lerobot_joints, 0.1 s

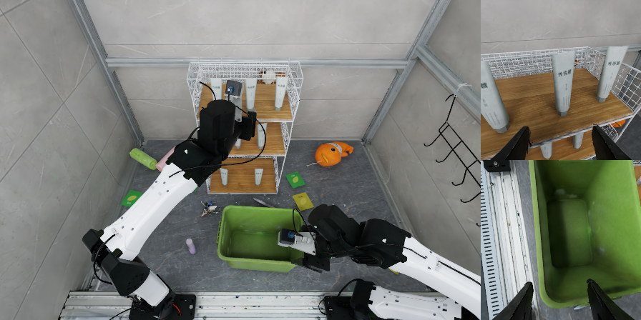R joints 58 55 58 -62 -6 -22, 109 -94 208, 18 51 -84, 98 -17 11, 55. L joints -39 90 104 -24 -22 -3, 403 61 469, 94 -29 -15, -29 -96 1, 61. Camera -129 59 883, 65 1 -76, 1 -100 0
{"right_j1.pos": 57.6, "right_j2.pos": 54.8, "right_j3.pos": 58.4, "right_j4.pos": -61.8, "right_j5.pos": -6.4, "right_j6.pos": -22.3, "right_grip.pos": 62, "left_j1.pos": -39.4, "left_j2.pos": 89.8, "left_j3.pos": 103.8, "left_j4.pos": -23.8, "left_j5.pos": -21.9, "left_j6.pos": -3.3, "left_grip.pos": 70}

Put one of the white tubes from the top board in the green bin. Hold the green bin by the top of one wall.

{"right_j1.pos": 60.7, "right_j2.pos": 57.2, "right_j3.pos": 61.1, "right_j4.pos": -63.7, "right_j5.pos": -6.3, "right_j6.pos": -21.6, "right_grip.pos": 62, "left_j1.pos": -39.5, "left_j2.pos": 90.0, "left_j3.pos": 104.3, "left_j4.pos": -24.1, "left_j5.pos": -21.6, "left_j6.pos": -3.0, "left_grip.pos": 69}
